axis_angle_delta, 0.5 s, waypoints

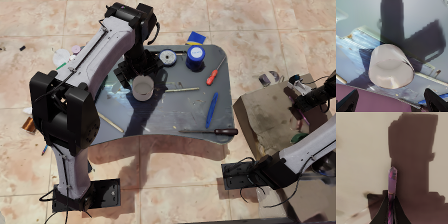R 247 -590 137, 0 -1 -100, 35 -93 1, 8. L 343 63 348, -16 -6 -99, 44 -90 -2, 94. Camera 64 30 966, 25 -6 -97, -12 -99 3

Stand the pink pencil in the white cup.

right position: -0.1 2.3 2.9; rotation: 0.79 0.61 -0.09 0.8; gripper: 0.0
left position: -1.7 5.2 0.9; rotation: 0.08 0.01 1.00 10.7; gripper: 3.2
